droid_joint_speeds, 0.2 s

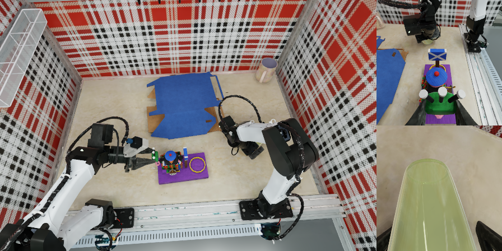R joints 21 102 47 -36 43 84, 283 -320 26, 24 -65 -72, -89 -44 10, 94. L joints -11 59 38 -38 63 55, 176 117 194, 5 -92 -39, -100 -7 2, 37. Camera -111 3 874, 51 -3 -86, -6 -100 0

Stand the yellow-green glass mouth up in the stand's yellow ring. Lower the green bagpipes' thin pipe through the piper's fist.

[0.00, 0.01, -0.01, 0.00, 0.00, 0.00, 0.00, 0.01, 0.02, 0.00, 0.01, 0.00, 0.01, 0.72]
